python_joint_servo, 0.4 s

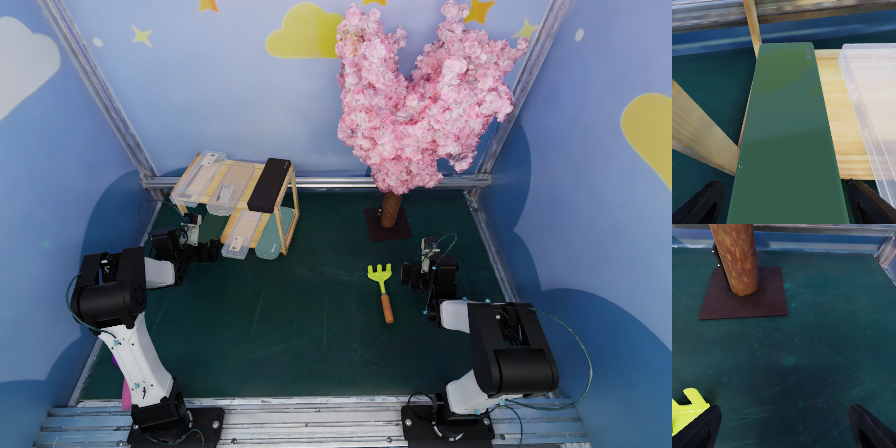R joints 1 87 26 29 3 -1, 380 -307 75, 84 -5 -54, -2 -100 5, 92. L joints 11 117 53 31 16 12, 499 356 46, 85 -11 -51, -14 -99 -3, 89. Camera -127 -46 885, 63 -1 -77, -1 -100 1
right.servo_j([0.010, 1.525, 0.455, 0.503, 0.054, -0.026])
right.gripper.move(0.092)
left.servo_j([0.200, 2.044, 0.933, 0.543, 0.276, 0.202])
left.gripper.move(0.089)

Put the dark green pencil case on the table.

left.servo_j([0.199, 2.044, 0.926, 0.532, 0.283, 0.189])
